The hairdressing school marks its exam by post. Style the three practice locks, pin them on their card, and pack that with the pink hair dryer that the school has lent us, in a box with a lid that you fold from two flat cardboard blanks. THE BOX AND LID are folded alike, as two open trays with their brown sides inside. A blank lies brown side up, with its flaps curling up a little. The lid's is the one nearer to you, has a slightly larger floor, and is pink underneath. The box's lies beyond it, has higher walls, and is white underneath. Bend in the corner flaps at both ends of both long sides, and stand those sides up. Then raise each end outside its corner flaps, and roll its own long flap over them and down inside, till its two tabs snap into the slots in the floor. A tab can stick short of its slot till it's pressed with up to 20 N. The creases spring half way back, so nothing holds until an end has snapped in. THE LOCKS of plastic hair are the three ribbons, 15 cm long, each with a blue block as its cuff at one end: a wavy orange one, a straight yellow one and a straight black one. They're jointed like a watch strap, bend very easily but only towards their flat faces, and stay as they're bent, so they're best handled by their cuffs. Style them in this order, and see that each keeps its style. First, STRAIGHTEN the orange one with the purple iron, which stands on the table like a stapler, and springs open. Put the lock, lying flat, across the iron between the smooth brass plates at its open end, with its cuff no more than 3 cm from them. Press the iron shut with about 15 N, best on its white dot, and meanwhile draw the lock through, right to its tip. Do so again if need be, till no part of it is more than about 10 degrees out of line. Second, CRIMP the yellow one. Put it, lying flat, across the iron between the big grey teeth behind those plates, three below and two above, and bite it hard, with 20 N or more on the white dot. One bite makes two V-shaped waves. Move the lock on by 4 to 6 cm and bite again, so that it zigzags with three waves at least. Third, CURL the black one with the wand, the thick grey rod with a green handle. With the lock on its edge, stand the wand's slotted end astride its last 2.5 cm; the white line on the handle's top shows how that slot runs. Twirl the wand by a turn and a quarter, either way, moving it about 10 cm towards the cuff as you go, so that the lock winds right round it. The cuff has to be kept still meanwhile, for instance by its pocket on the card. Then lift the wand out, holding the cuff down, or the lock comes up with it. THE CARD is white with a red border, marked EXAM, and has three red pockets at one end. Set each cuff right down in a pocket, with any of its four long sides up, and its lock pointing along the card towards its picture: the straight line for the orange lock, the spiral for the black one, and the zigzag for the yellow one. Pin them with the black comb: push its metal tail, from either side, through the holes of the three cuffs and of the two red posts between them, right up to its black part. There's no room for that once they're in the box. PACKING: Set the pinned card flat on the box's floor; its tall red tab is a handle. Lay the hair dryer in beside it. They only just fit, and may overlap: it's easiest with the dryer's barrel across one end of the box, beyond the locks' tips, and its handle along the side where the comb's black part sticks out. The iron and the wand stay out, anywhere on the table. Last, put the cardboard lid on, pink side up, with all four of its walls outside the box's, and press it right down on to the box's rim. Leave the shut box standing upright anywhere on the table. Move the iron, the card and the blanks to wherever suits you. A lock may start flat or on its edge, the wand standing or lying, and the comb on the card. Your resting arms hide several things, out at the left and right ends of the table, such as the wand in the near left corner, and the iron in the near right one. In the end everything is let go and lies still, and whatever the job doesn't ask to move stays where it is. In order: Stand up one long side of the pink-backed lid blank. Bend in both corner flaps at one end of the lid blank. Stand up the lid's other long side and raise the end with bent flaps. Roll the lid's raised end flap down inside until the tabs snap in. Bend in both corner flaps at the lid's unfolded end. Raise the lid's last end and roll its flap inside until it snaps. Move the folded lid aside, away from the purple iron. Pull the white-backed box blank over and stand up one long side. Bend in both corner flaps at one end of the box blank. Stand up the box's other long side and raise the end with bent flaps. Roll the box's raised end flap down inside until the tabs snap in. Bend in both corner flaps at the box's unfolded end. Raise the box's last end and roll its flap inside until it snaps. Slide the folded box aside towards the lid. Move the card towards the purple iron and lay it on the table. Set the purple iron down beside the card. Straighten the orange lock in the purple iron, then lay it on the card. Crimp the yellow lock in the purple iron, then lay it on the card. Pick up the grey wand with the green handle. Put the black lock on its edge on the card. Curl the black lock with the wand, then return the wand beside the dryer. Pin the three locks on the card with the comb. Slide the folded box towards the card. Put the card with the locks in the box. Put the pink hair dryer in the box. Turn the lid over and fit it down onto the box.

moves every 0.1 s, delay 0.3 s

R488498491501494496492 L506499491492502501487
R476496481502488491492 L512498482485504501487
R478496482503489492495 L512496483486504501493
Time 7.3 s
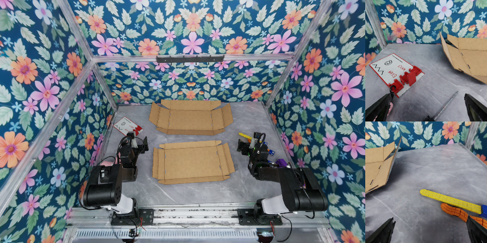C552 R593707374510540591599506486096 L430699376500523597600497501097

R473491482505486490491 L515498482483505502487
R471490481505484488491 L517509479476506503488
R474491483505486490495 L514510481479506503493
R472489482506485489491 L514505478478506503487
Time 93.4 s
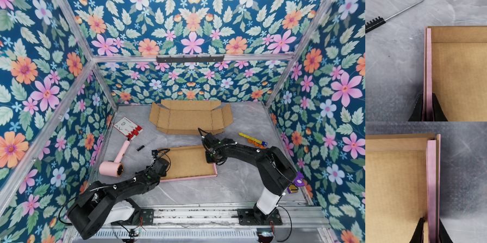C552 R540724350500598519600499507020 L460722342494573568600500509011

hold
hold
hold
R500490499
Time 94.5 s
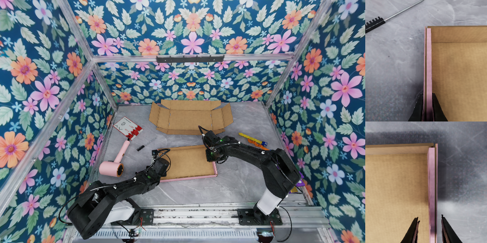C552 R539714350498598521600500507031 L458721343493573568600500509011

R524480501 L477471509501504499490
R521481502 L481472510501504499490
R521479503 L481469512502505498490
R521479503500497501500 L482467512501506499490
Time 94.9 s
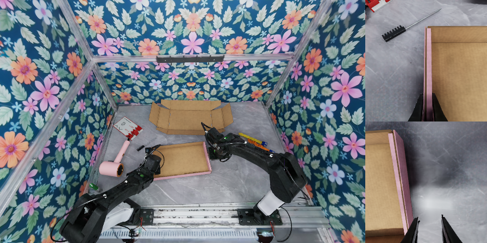C552 R545710350500598520600499505031 L447715345489573567599502513011

R519481503499497500500 L485469511501506498490
R518481502499497500500 L486464513503505498490
R516481502500496500500 L486462514503506498490
R518482501500496500500 L482458516503505498490
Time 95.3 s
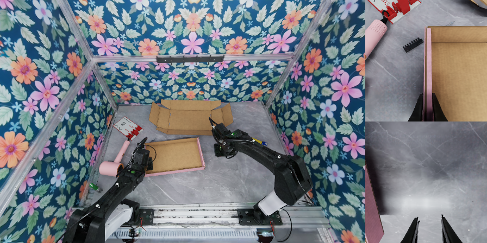C552 R551705352500598520600499504031 L440708347489574567599503514011

R515484500500496500500 L488464513503505498490
R508488499500496501500 L490465513503506498490
R502492497500496501500 L490467513501506498490
R500494497500497501500 L485461515501505498490
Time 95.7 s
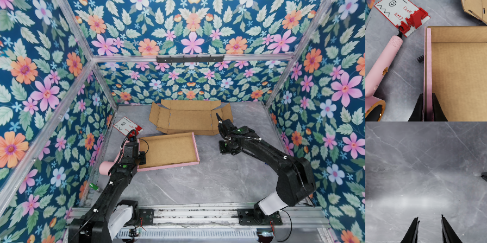C552 R557701354501598520600498504031 L432698351488573568599503514011

R500494497 L488464514503504498490
R500494498 L489464513504504498490
R500494498 L488466513503505498490
R500494498 L483460515502504498490
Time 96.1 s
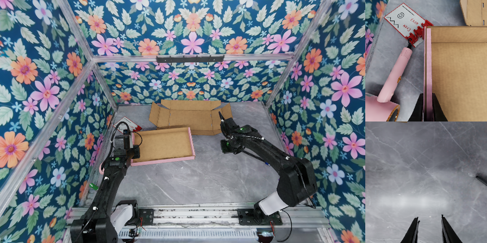C552 R557701354500598520600498506031 L426689355489573567599503513011

R500494498 L488464514503504498490
R495494499503494500500 L490463513504504498490
R490495501506490499500 L489465512503504497490
R486497503509487498500 L483460514502504498490
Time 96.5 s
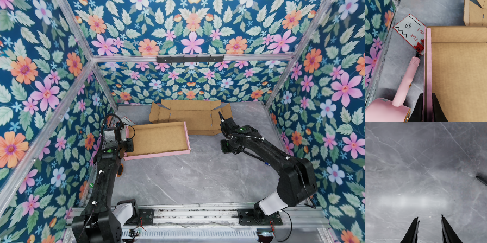C552 R557701354500598520600499506031 L420679360489574567599503512011

R487500504508489498500 L487465512503504498490
R486504505510487496500 L497477507503504498490
R484505507512484494500 L505490501503504497490
R480505508515480494500 L506494500502504497490
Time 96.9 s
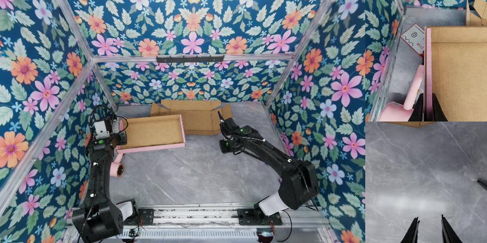C552 R553699354497597525599499516031 L414670364489574567599503513011

R477503511518479494500 L504492502503503498490
R478501513519479494500 L503491503504502498490
R476500515520479494500 L503490503504502498490
R476500515520478494500 L503490504505502498490
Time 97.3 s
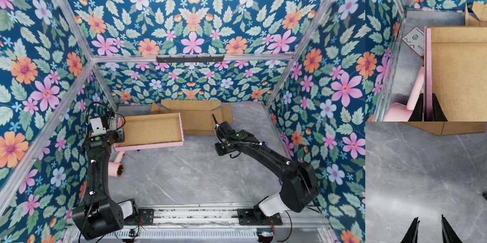C552 R547700355495594534594493533031 L414670363491575566599502511011

R475500516520478494500 L503490504505502498490
R475499516520479495500 L502490504505502498490
R474498517520479495500 L502490504505502498490
R474499517520480496500 L502490504505502498490
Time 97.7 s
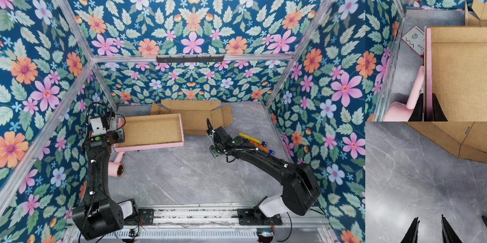C552 R540701357491588547584482551031 L414670363491575566599502511011

R474499517520480496500 L502490504505502499490
R473501517519480495500 L502490504505502499490
R472502517519480495500 L502490504505501499490
R473505517517482495500 L502490504504501499490
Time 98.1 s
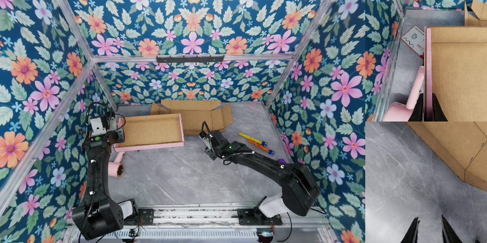C552 R532701361481579559569468565031 L415670363492575566599502510011

R476508515515484496500 L501490504504501499490
R478508514513486496500 L501490504505501499490
R478507513513486497500 L501490504505501499490
R477507512512486497500 L501490504504501499490
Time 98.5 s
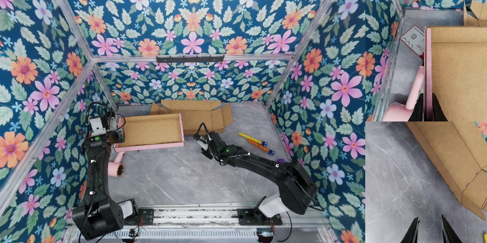C552 R526701364474571565557457570031 L415670363492575566600502510011

R477508511511486497500 L501490504504501499490
R476509510510485498500 L501490504504501499490
R475508510510485498500 L501490504504501499490
R475508510510485499500 L501490504504501499490
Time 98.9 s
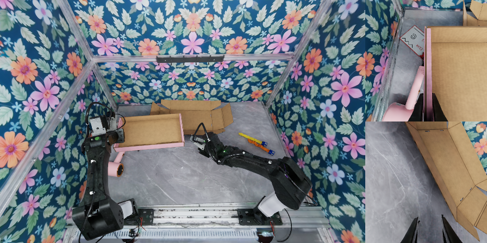C552 R520702369468565569545446571031 L415670363493575566600501510011

R475507511510486499500 L501490504504501499490
R475506512511486499500 L500490504504501500490
R475504513511487500500 L500492503504500500490
R469502519514484499500 L500495502
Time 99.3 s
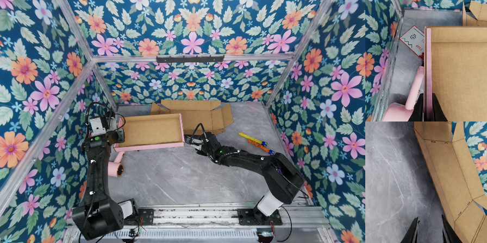C552 R516704371462561569534440572031 L415669363493574566600501509011

R463501523516480499500 L500496502
R460500525517479499500 L500496501
R464500523516480500500 L500496501
R470498519515483500500 L500497501
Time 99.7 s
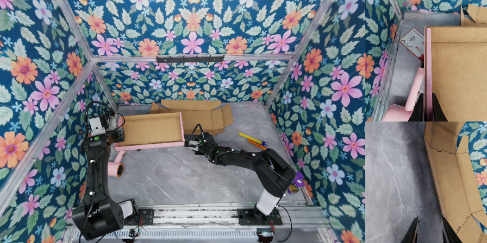C552 R509707375455557568521432571031 L415668364494574567600500509011

R475498516512487501500 L500497501
R479500513509490502500 L500497501
R482502512506493502500 L500497501
R485504511504495502500 L500497501
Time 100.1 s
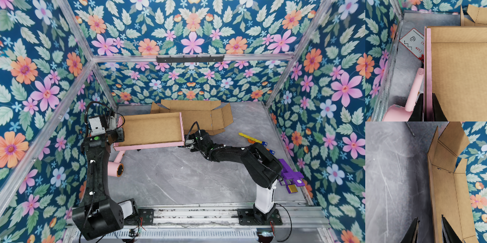C552 R500708381445551566508424565031 L415668364494573568600500509011

R487505510503496502500 L500497500
R489505509503497502500 L500498500
R490506508503497502500
R490506508503497502500
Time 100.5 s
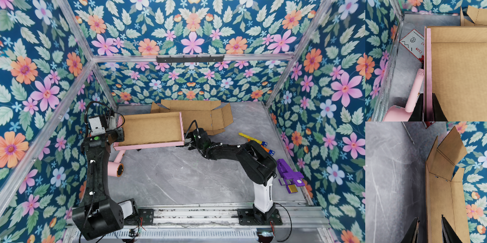C552 R496708384442548565505422562031 L415668364494573568600501509011

R492505507502498502500
R494504505502498502500
R495504504
R496504503
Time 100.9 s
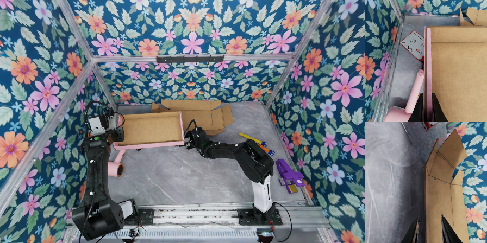C552 R494709385440547565503421561031 L415667364493572569600501509011

R496504503 L501502499
R496504503 L500502499
R496504503 L500503499
R496504503 L500503499
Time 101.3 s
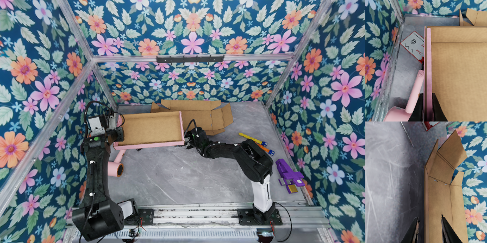C552 R494709385440547565503421561031 L415667364493572569600501509011

R497504503 L500503499
R498502502 L500503499
R499499502 L500503499
R499498501 L500502499
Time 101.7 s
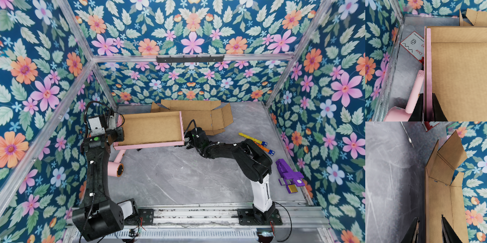C552 R494710386439547564503420560031 L415667364493572569600501509011

R499498501
hold
hold
hold
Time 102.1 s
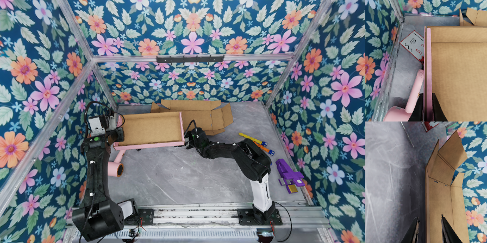C552 R493710386439546565504420560031 L415667364493572569600501509011

R499507508
R499513515
R500517518
R502518516
R501513514500500500495
R498508513500499500495
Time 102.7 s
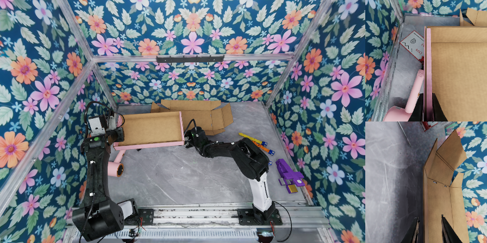C552 R493713390439545565504420560031 L415667364493572569600500509011

R498506512
R499507511
R500509508
R500509504
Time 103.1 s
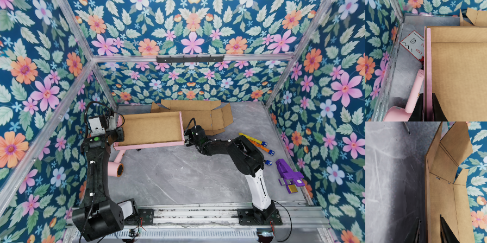C552 R493716395439545565505420560027 L415667364493572569600500509011

R500509502
R500508503
R501509505
R501510506
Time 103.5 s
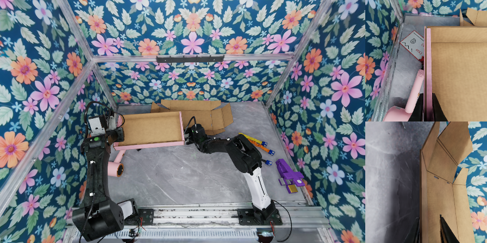C552 R493718398439545565504420560027 L415667364493572569600500509011

R501509503
R500506501
R500504499
R500503499
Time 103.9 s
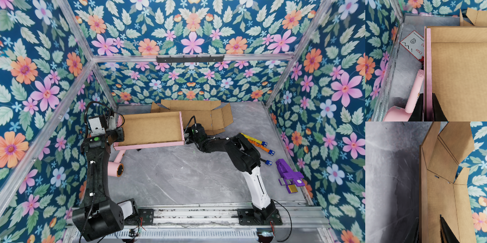C552 R494719400439545565505420560027 L415667364493572569600500509011

R500504499
R500504499
R500504499
R501505498
R501505498
R501505498
R501505498
R501505498
R501505498
R501504498499500499483
R501503498499500499483
R501503498499500499480
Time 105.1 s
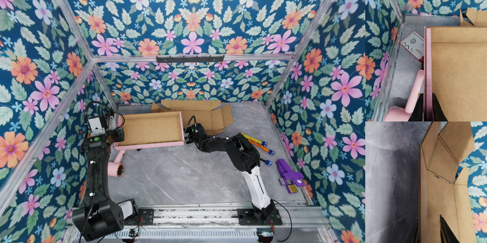C552 R493719400439545565504420560027 L415667364493572569600500509011

R501503499499500499489
R501503498
R501503498
R501503498
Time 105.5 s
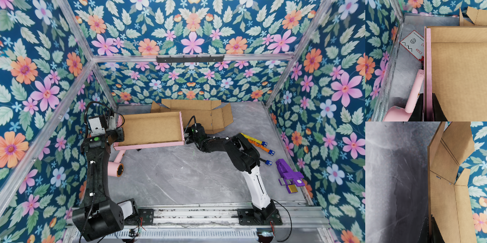C552 R493719400439545565504420559004 L415667364493572569600500509011

R501503498
R501503498
R501503498
R501503498
R501503498
R501503499
R501503498
R501503498
R501503499
R501503499
R501503498
R501503498
R501503498
R502495491496501500497
R504487483494501500497
R508484474491500500497
R511483467489499500497
R510484463488496500497
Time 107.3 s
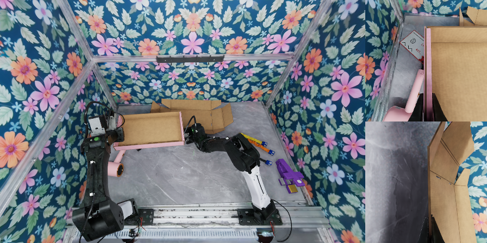C552 R494719399439546565504420560004 L415667364493572569600500509011

R509486461488494501497
R509488459488493501497
R509490458488493502497
R510490458488492502497
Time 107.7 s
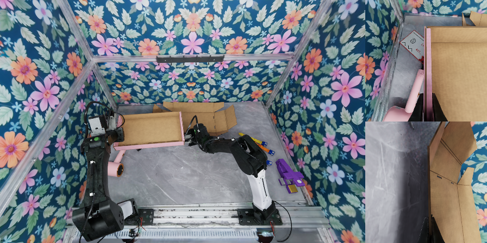C552 R498717390439553558502427568004 L415667364493572569600500509011

R511491459488492502497
R511491459487491501497
R512492458487491500497
R513492458487490500497
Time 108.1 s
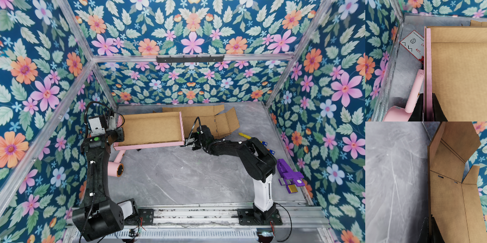C552 R501715378435560547496436576004 L415667364493572569600500509011

R515494457487490499497
R516495456487490499497
R516496455487489499497
R515497457488489499497 L501501515
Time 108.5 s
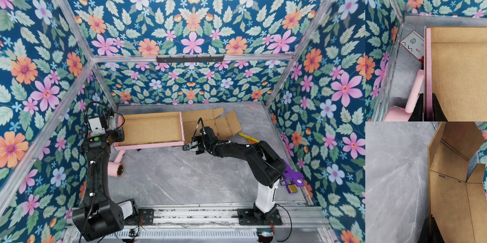C552 R505713368432565535490445583004 L415667364493572569600500509011

R514497459488490498497 L502502530500501500490
R513498464490491498497 L502502538
R513498464490491498497 L502498547502502501490
R514498464490490498497 L501493550504501502490
